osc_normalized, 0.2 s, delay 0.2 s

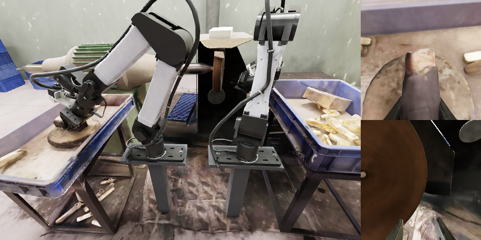R 424 -171 437, 66 66 -37, 27 -66 -70, 40. L 46 461 444, 14 73 -67, 98 -18 1, 40. Camera -417 -8 762, 83 13 -54, 11 -99 -6

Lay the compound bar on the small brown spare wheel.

[0.000, 0.000, 0.000, 0.000, 0.000, 0.000, 0.13, -0.006, -0.003, -0.003, -0.010, 0.002, 0.001, -0.57]
